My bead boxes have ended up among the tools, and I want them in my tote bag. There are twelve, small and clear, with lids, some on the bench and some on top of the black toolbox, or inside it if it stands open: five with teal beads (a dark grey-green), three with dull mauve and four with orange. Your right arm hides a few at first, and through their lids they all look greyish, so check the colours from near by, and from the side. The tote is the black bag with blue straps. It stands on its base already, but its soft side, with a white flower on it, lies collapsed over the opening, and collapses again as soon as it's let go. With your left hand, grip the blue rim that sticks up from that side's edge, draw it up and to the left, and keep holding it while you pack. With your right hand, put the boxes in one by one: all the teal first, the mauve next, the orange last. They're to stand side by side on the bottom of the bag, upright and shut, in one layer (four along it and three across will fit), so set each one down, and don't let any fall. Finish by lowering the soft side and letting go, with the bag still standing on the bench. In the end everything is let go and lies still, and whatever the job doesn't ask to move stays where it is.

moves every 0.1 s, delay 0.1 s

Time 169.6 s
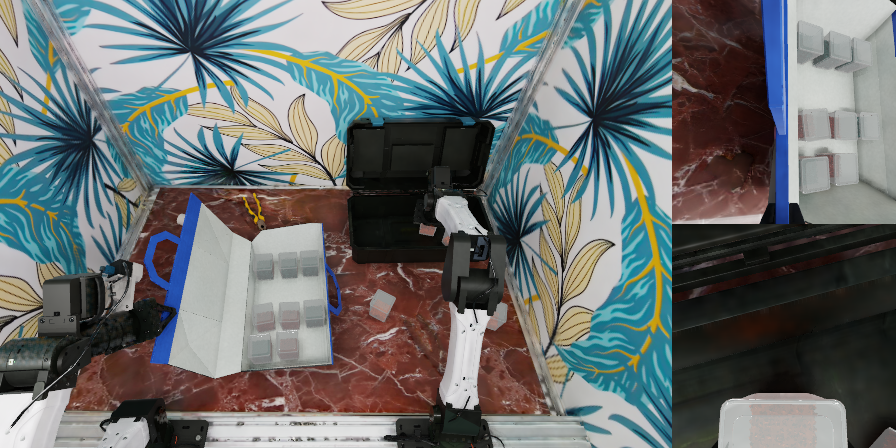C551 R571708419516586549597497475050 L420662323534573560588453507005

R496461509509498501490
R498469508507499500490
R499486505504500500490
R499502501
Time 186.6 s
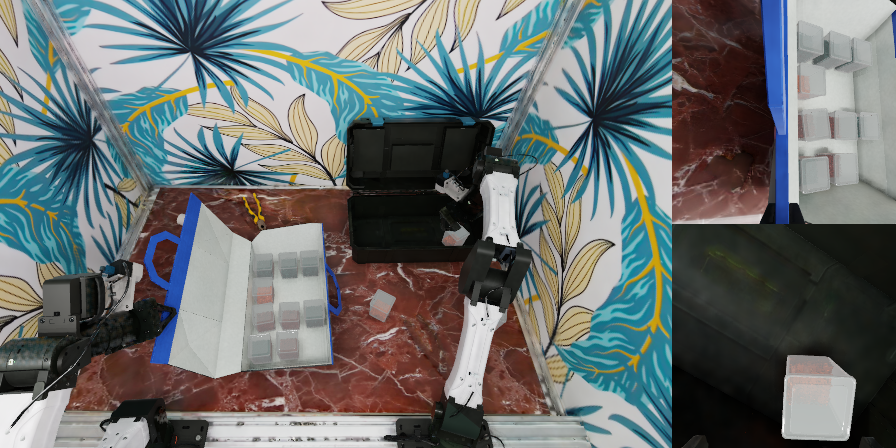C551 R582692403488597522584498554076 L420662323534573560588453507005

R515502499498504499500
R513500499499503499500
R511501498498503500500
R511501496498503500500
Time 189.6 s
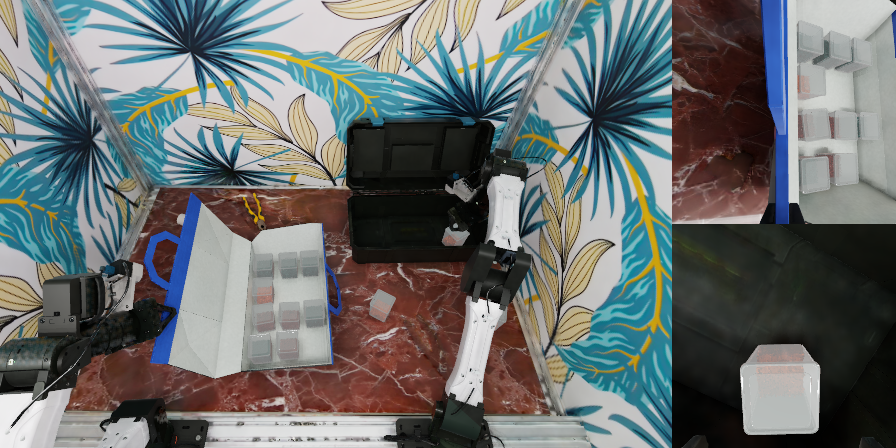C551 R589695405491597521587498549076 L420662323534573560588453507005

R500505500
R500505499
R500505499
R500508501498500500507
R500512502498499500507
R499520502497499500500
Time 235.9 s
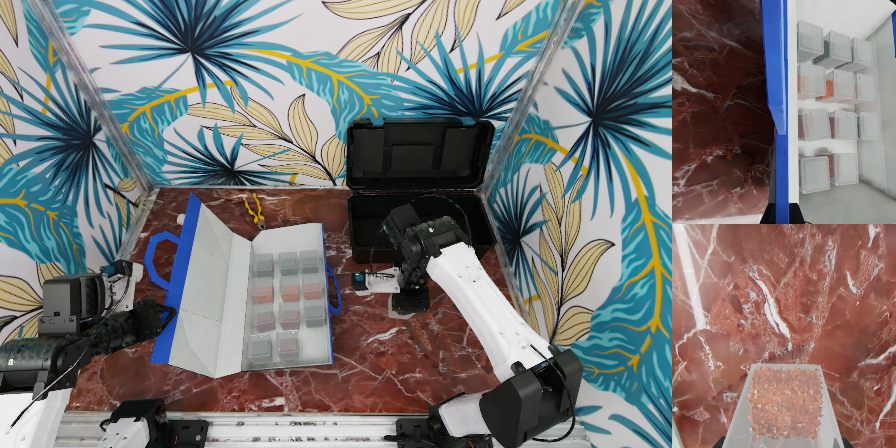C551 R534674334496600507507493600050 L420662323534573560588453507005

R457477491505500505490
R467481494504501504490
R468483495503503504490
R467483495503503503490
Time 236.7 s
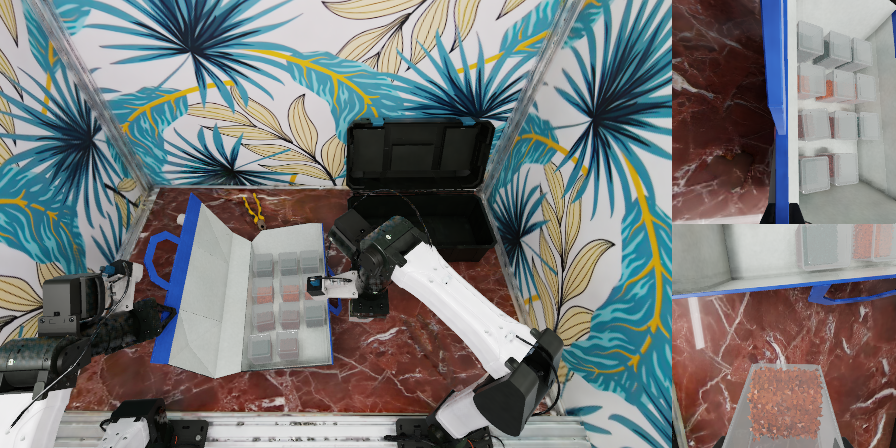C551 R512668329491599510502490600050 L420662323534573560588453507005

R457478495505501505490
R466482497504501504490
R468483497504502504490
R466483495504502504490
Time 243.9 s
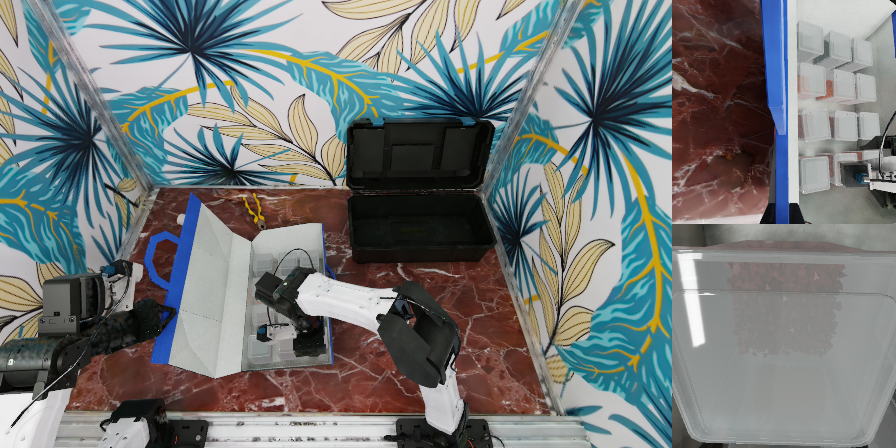C551 R487708325510599500491501600062 L420662323534573560588453507005

R497434501504501504500
R498419500506501507500
R503413498506501508500
R517430504505501505500
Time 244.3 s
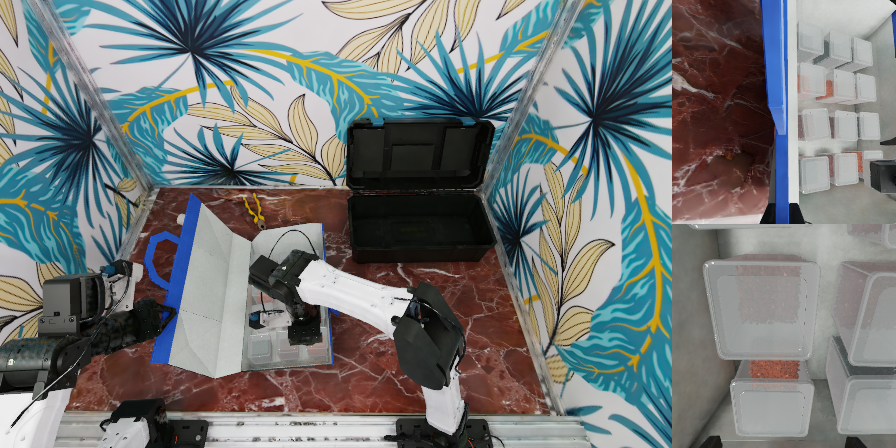C551 R484692327505600504492497600062 L420662323534573560588453507005

R528451512503501502500
R535469517502500499500
R537479525
R534482527503499499500
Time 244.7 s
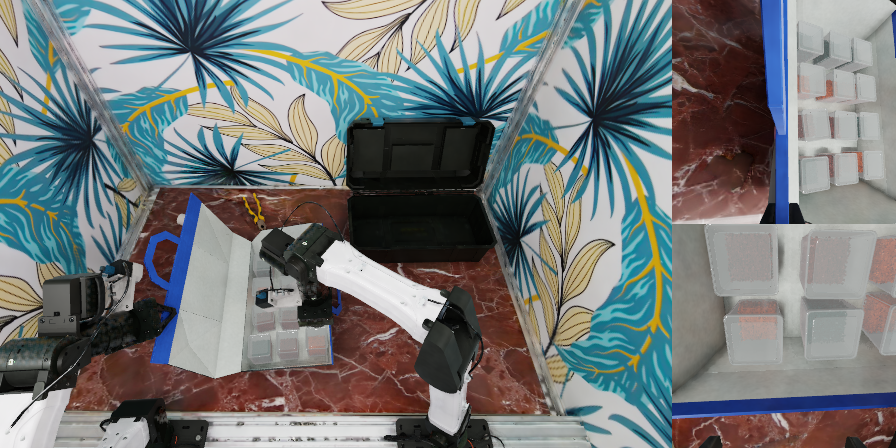C551 R491679332502600507494494600062 L420662323534573560588453507005

R532484528503497500500
R524485521503497501500
R523485522503496502500
R525485524504496502500
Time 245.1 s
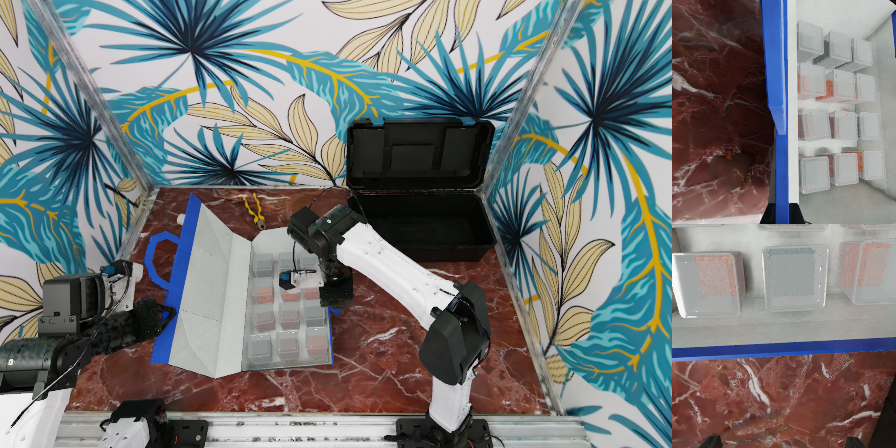C551 R501678341505600507495494600062 L420662323534573560588453507005

R528484528504497502500
R522485523504498502500
R521485524505497502500
R522487525504496501500
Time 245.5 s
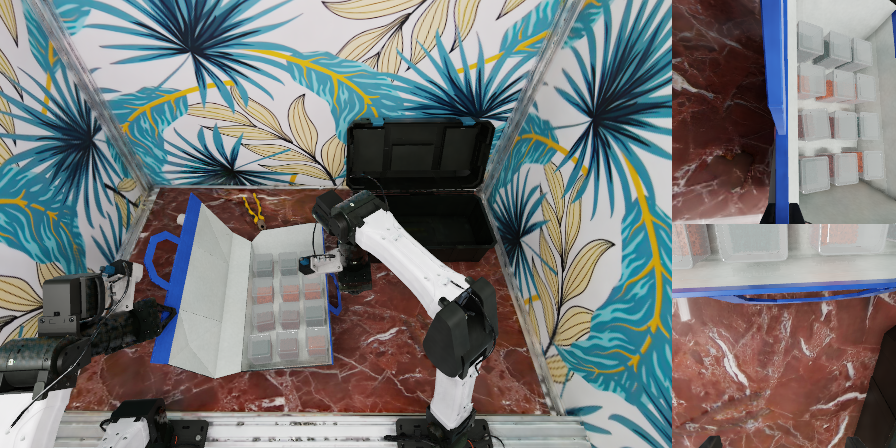C551 R511677350506600507496493600062 L420662323534573560588453507005

R525488528504496501500
R521490526503498501500
R517495522502497500500
R513498519501497499500
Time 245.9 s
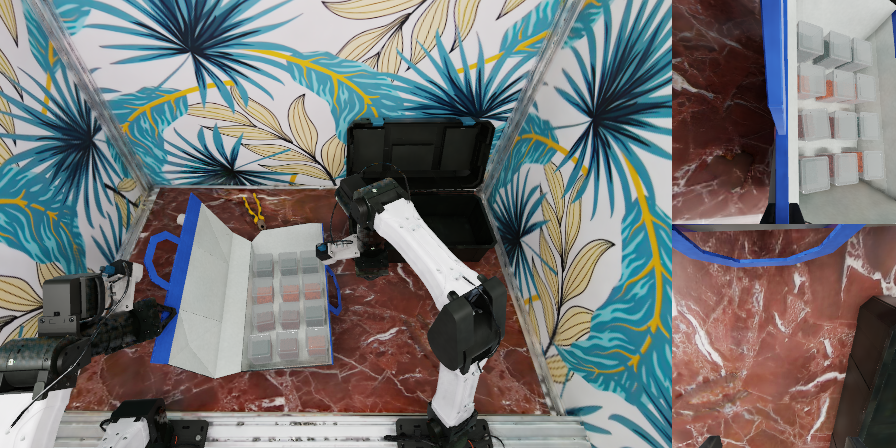C551 R519675358505599510495490599062 L420662323534573560588453507005

R511498517501497500500
R511496516
R509495514
R506495512
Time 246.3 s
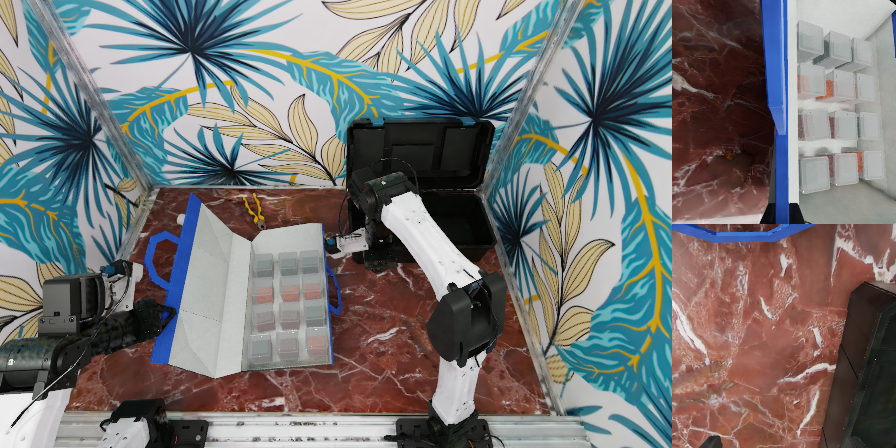C551 R524675362506599510494490599062 L420662323534573560588453507005

R503496510
R503497508
R503497508501499500500
R504497508
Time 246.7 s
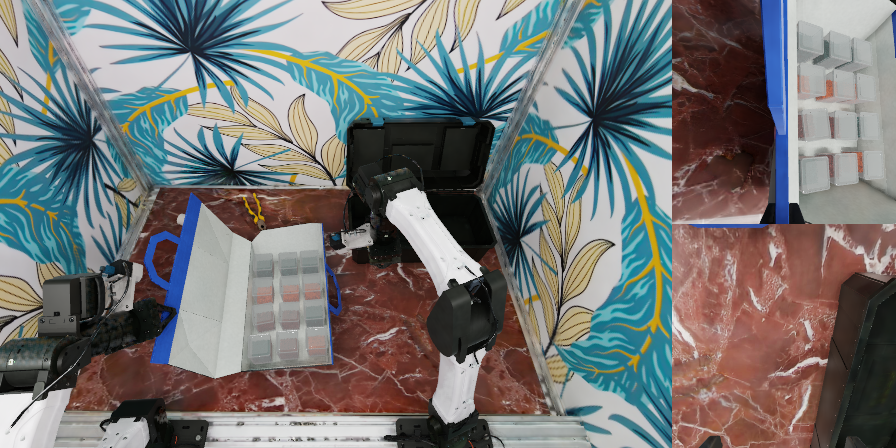C551 R526675365506599511493489599062 L420662323534573560588453507005

R502497507
R501497505
R499497504
R498497503
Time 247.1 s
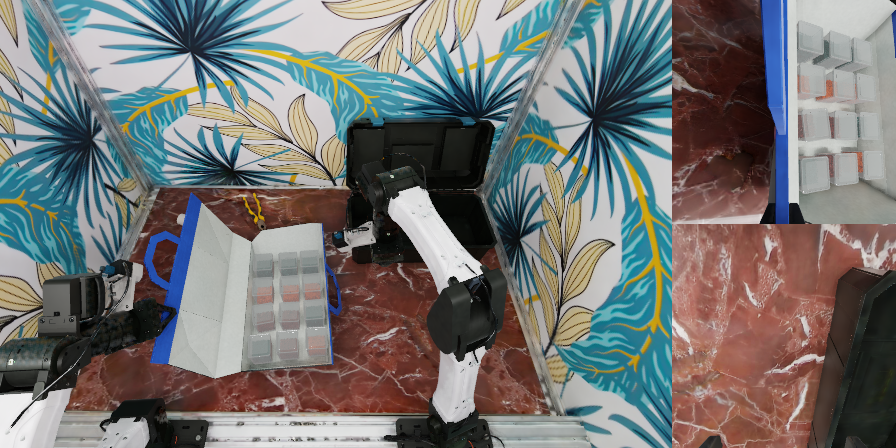C551 R527675366506599511492489599062 L420662323534573560588453507005

R498497503
R498496503
R499497502
hold
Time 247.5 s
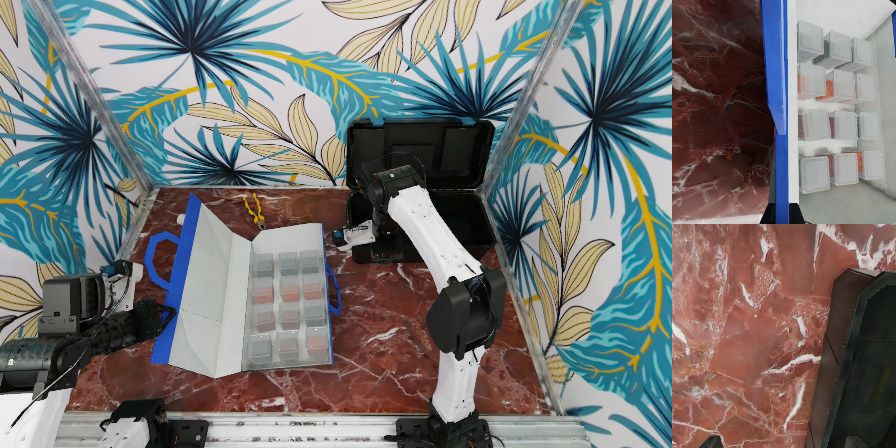C551 R527674367505599512492488599062 L420662323534573560588453507005

hold
hold
hold
hold
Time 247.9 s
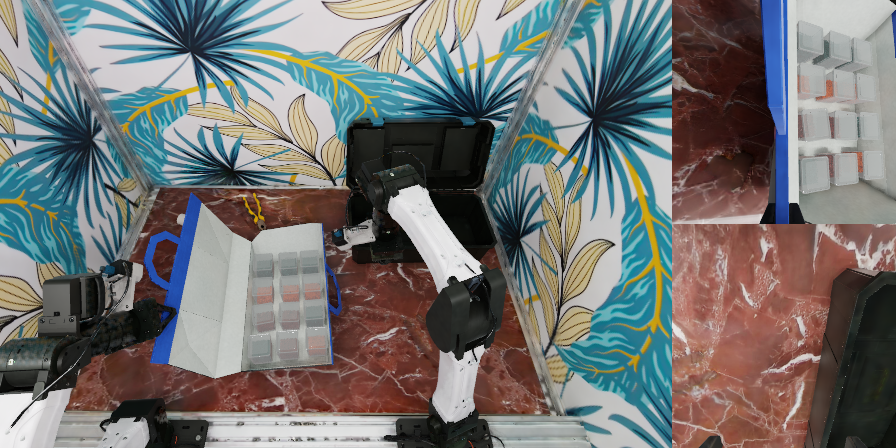C551 R527674367505599512492488599062 L420662323534573560588453507005

hold
L502499500
L504498501500500501496
L510496502500499502496
L514493503500499503496
L517490504500499503496
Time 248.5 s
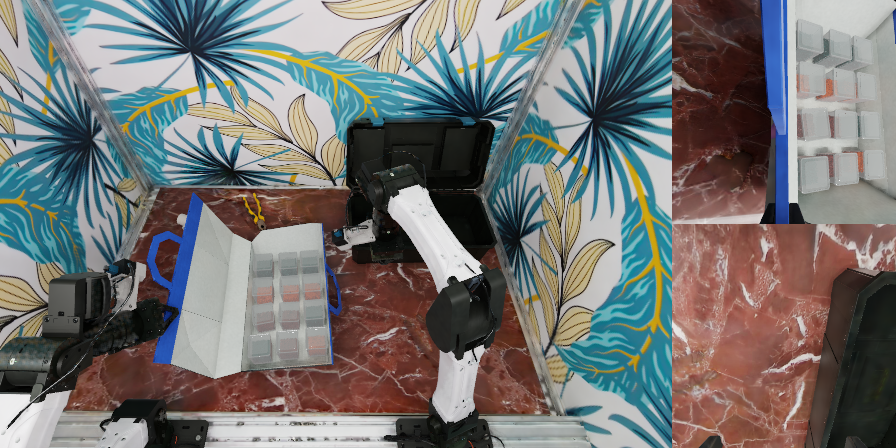C551 R527674367506599512492489599062 L421662324533573559589454507005

L518487506501499504497
L520487506500498504497
L523488507500498505497
L527489508500498505497
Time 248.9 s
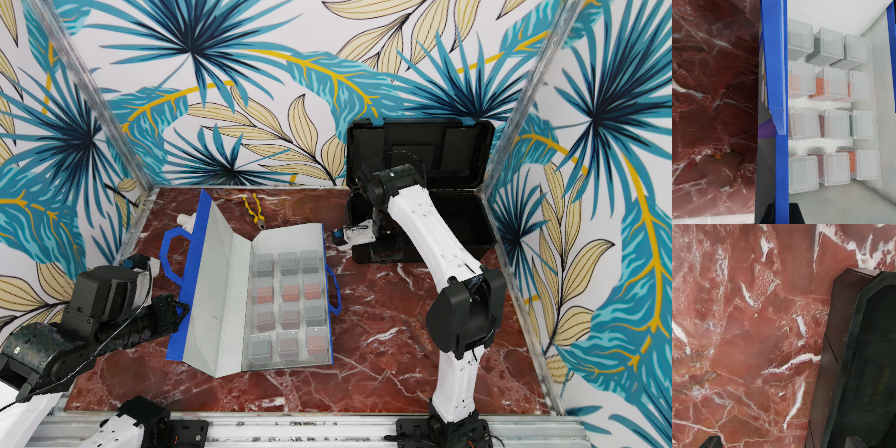C551 R527674367506599512492489599062 L428659324530575559591459507005

L530489508501498506497
L535490509501498507497
L539490509502498508497
L531492509502498506497
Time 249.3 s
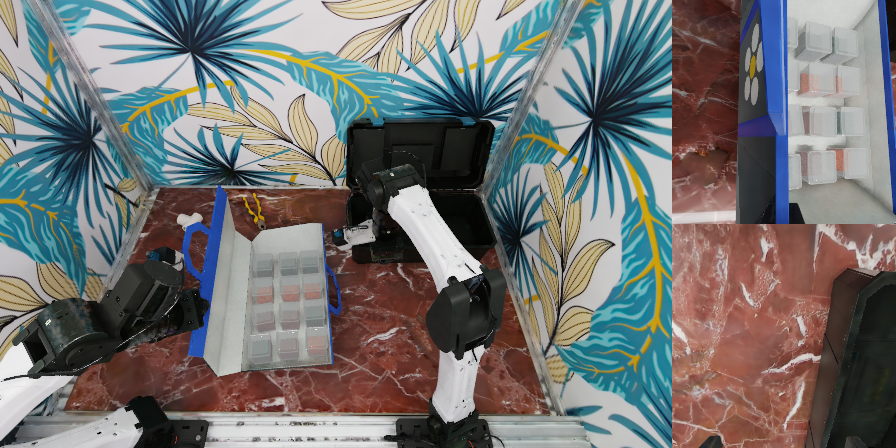C551 R527674367506599512492489599062 L439656325525578557593465507005

L532495509503498506497
L534497509503498506497
L531496508503497505497
L534498508504497506497
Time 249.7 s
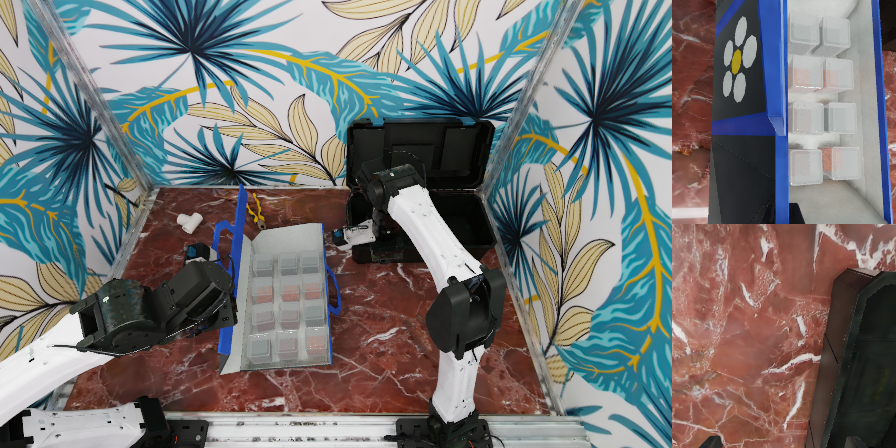C551 R527674367506599512492489599062 L449657326520581555596472507005

L535501509504497506497
L532500509504498505497
L532504509504498505497
L533507509504498505497
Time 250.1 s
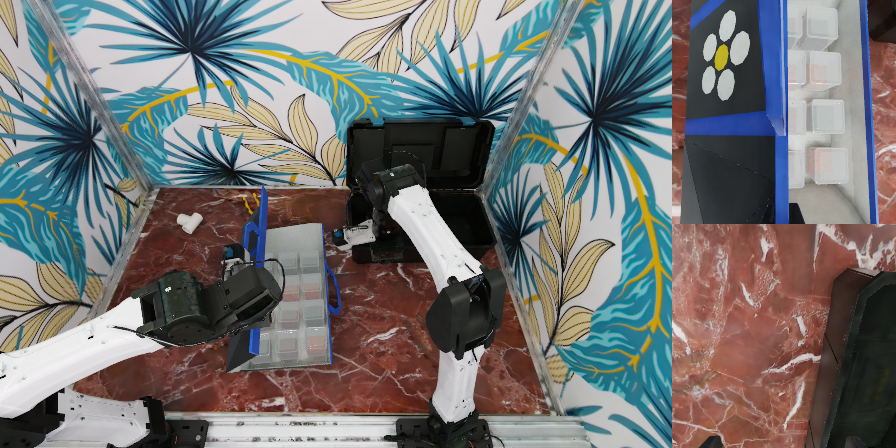C551 R527674367506599512492489599062 L462660327513583554598480507005

L530507509504498505497
L532512509504498505497
L532515509504498505497
L529513509505498504497
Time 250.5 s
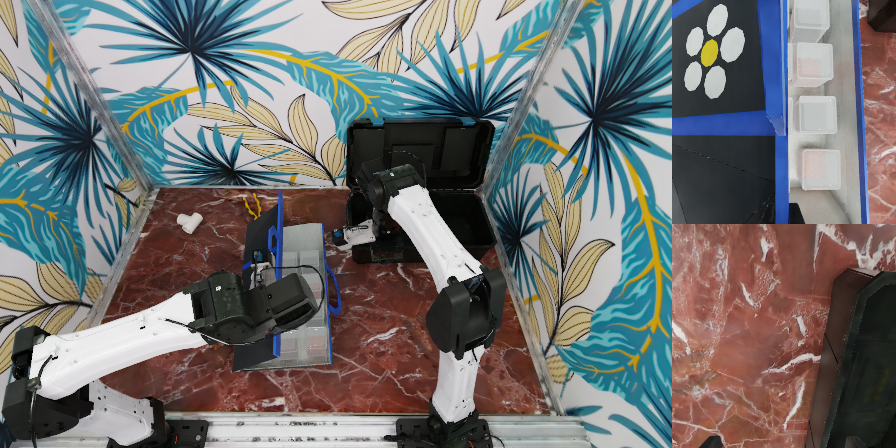C551 R527674367506599512492489599062 L471665328507584554599488507005

L530518509505498504497
L530521509505498504497
L527517509505499503496
L526522509505499503497
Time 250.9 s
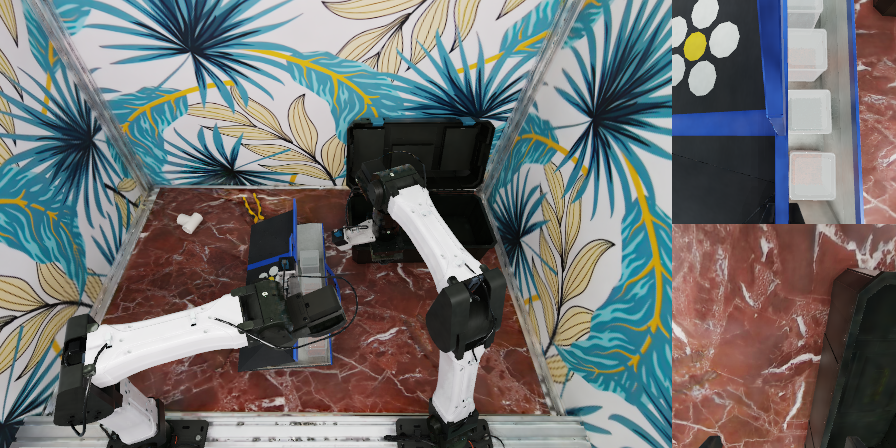C551 R527674367506599512492489599062 L479674328500585553600496507005

L525524509505499502497
L521517509505499501497
L519516508505499501497
L516514508505499500497
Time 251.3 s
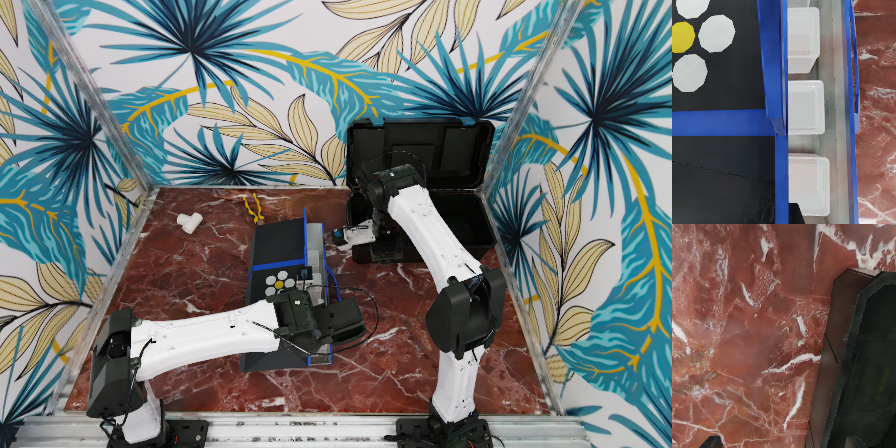C551 R527674367506599512492489599062 L484683329495585553600501507005

L514511508505499499497
L512509508505499499497
L509504507505499499509
L508503507505499499500
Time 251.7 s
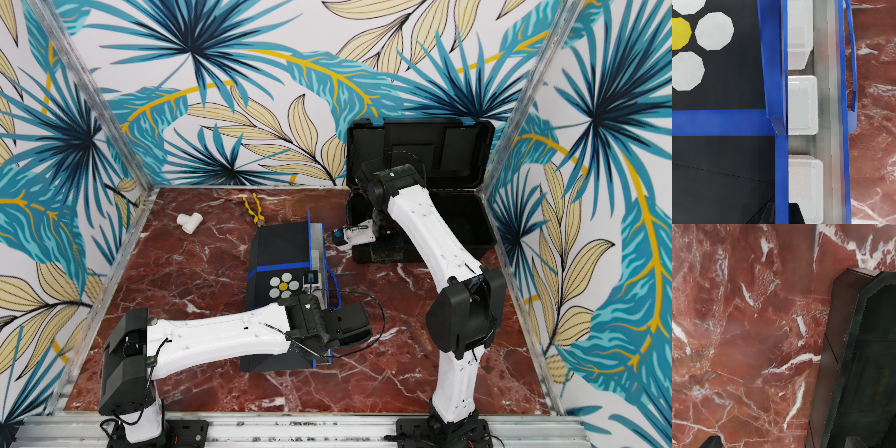C551 R527674367506599512492489599062 L486686329494585553600502507005

L508503507505499499500
L508503507505499499500
L508503507505499499500
L508503507505499499530
L508503507505499499530
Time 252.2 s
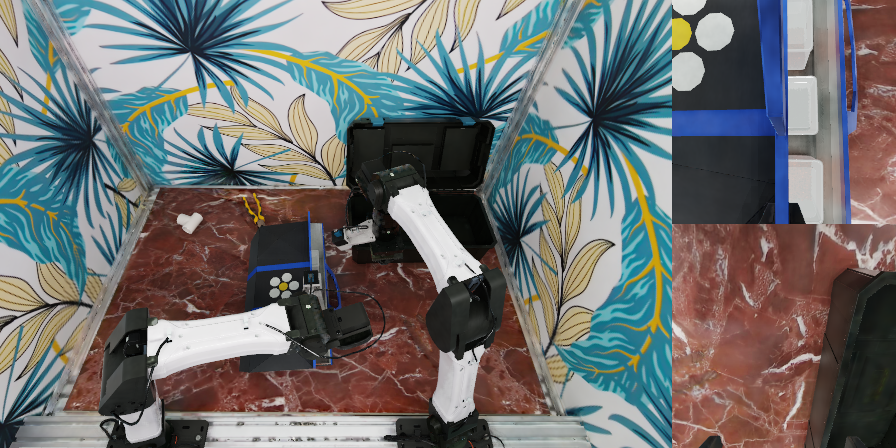C551 R527674367506599512492489599062 L487686329494584554600503507011

L505501506504499499517
L502499503
hold
hold
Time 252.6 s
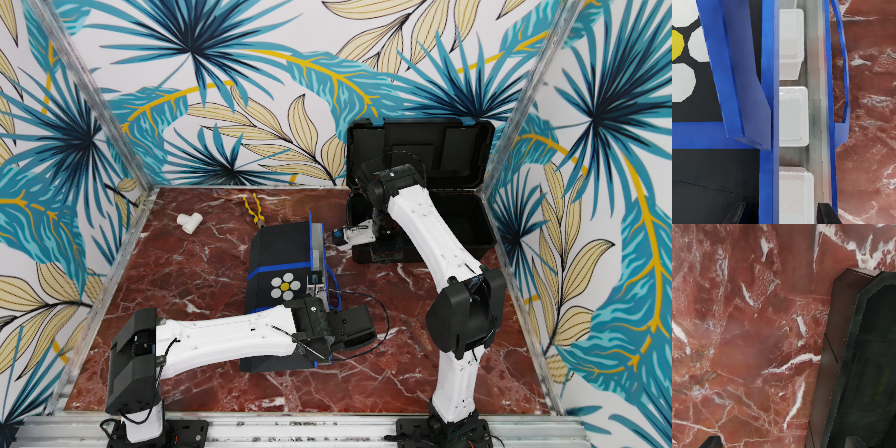C551 R527674367506599512492489599062 L488687331494582557600502507034

L500492498
L500486496
L499468492
L496452487
L483445482
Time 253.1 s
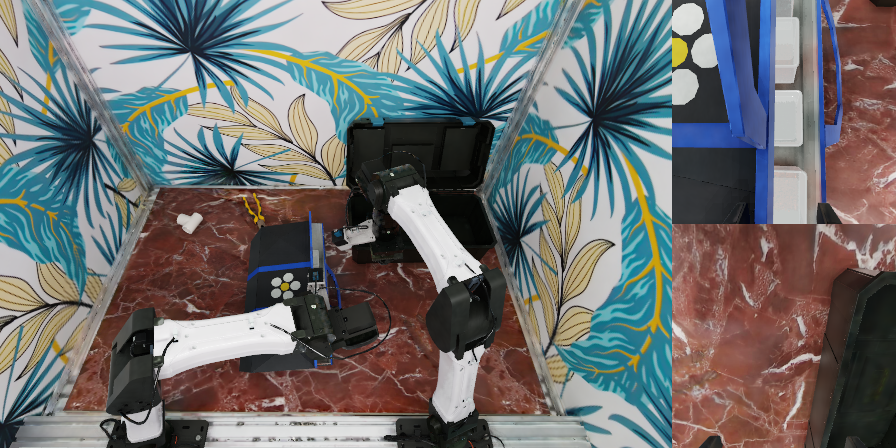C551 R527674367506599512492489599062 L490682330496582558600500508034

L468446477499500502500
L453450474499500503500
L447444474
L459454481
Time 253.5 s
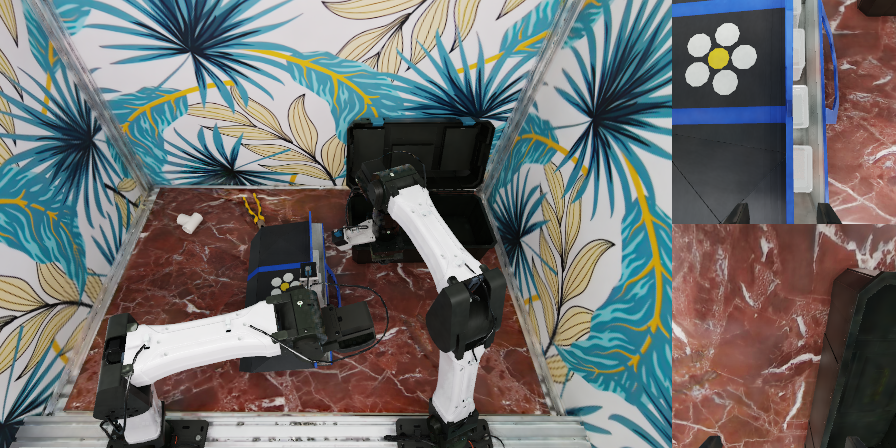C551 R527674367506599512492489599062 L485669324496582557600500507034

L471470489
L482487495
L488494498
L490494498
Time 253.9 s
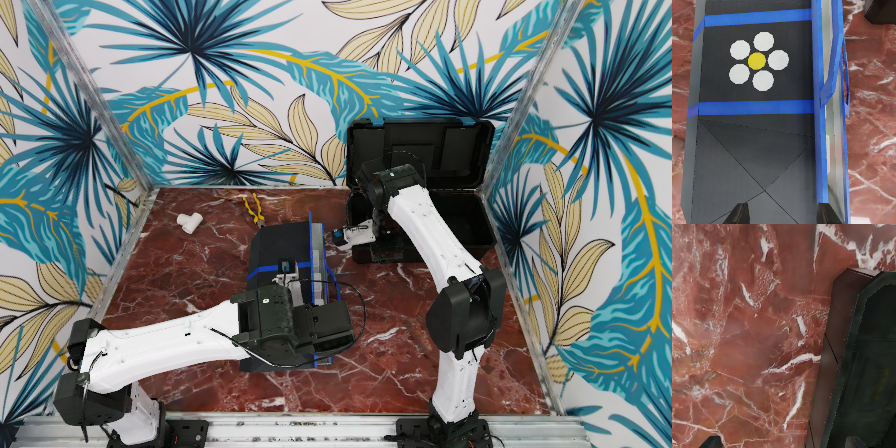C551 R527674367506599512492489599062 L479661321497582557600499507034

L491494498
L493494499
L494494499
L496494499
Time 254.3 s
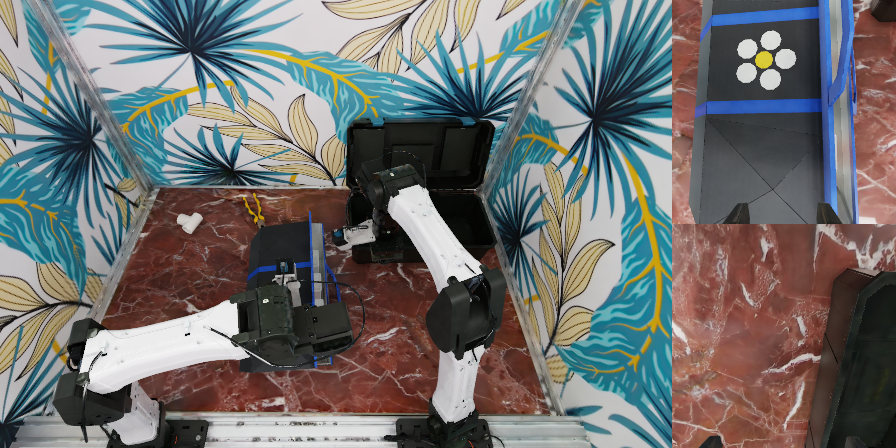C551 R527674367506599512492489599062 L477661321495582557600501507034

L498495500
L499497500
hold
hold
